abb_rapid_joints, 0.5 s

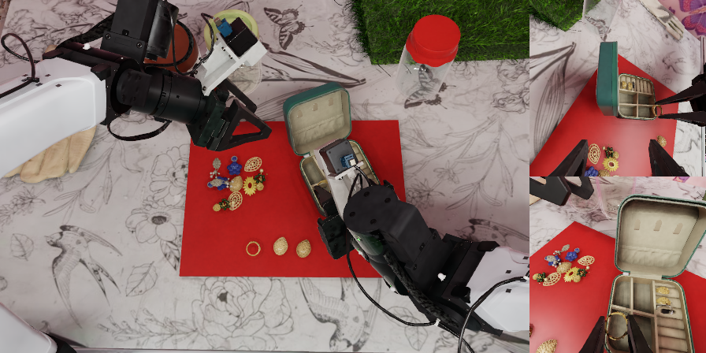R joints 55 86 24 28 20 13, 251 -41 73, 72 44 -54, 52 -85 0, 21. L joints -20 101 65 -26 45 23, 331 57 125, 7 -79 -61, -84 -38 39, 55. Camera -1 4 720, 39 6 -92, 2 -100 -6
T_ROB_R: MoveAbsJ [54.7,86.5,23.9,27.8,20.3,12.9], vmax, fine, tool0;
T_ROB_R: g_MoveTo 21.3;
T_ROB_L: MoveAbsJ [-20.4,101.2,65.0,-25.6,45.5,23.4], vmax, fine, tool0;
T_ROB_L: g_MoveTo 55.3;

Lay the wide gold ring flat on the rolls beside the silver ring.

T_ROB_R: MoveAbsJ [47.4,87.8,18.8,35.3,18.4,12.1], vmax, fine, tool0;
T_ROB_R: g_MoveTo 19.2;
T_ROB_L: MoveAbsJ [-24.6,107.7,66.5,-15.1,42.1,17.7], vmax, fine, tool0;
T_ROB_L: g_MoveTo 55.7;
